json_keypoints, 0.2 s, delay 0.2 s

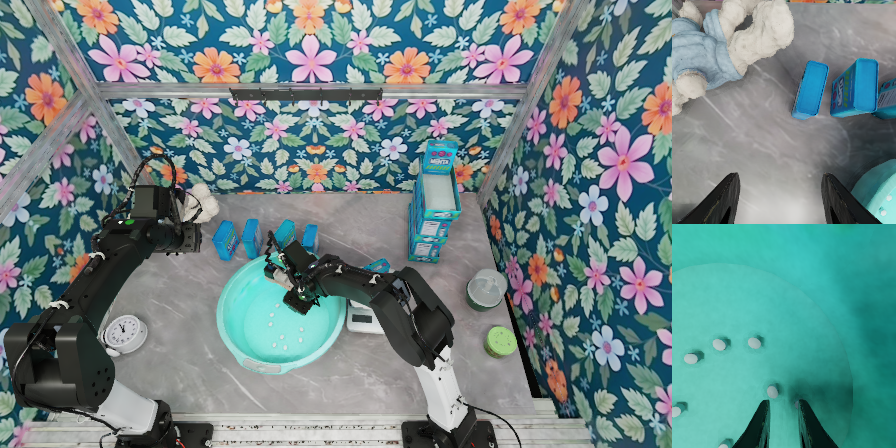R 323 43 40, 19 35 -92, 89 -46 1, 21. L 414 306 196, 57 1 -82, 1 -100 -1, 59. Camera -112 -61 905, 63 -1 -78, -1 -100 0
{"right": {"points": [300.4, 0.9, 150.3, 305.2, 52.1, 40.0, 341.7, 33.1, 40.4]}, "left": {"points": [346.4, 304.3, 294.5, 414.7, 266.2, 195.4, 414.2, 345.0, 196.0]}}

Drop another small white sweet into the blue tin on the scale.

{"right": {"points": [296.8, 7.0, 130.7, 298.0, 57.2, 19.8, 335.9, 39.3, 20.0]}, "left": {"points": [346.4, 304.4, 294.7, 414.8, 265.8, 195.6, 414.2, 345.4, 196.2]}}
